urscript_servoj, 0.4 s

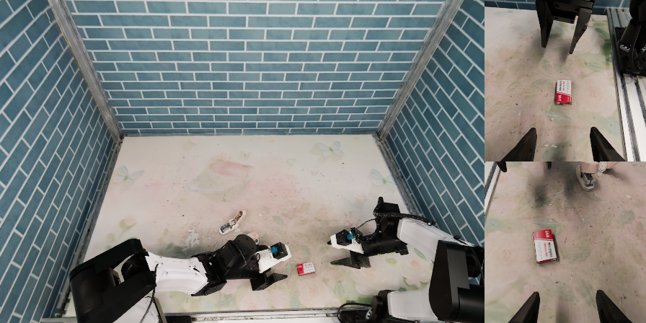R joints -11 78 32 -49 -49 -104, 182 -211 62, 9 75 -65, 100 -4 9, 55. L joints -61 84 24 28 15 9, 137 -41 84, 17 -85 -50, -98 -19 0, 54. Camera -142 87 880, 64 -3 -77, -3 -100 2
servoj([-0.2002, 1.3554, 0.5545, -0.8602, -0.8614, -1.8181]) # right
rq_move(104) # right
servoj([-1.0679, 1.4604, 0.4230, 0.4957, 0.2623, 0.1554]) # left
rq_move(107) # left

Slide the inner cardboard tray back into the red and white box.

servoj([-0.3617, 1.2222, 0.6628, -1.0396, -0.8561, -1.8529]) # right
servoj([-1.0413, 1.1876, 0.3838, 0.2129, 0.3047, 0.1826]) # left
rq_move(104) # left
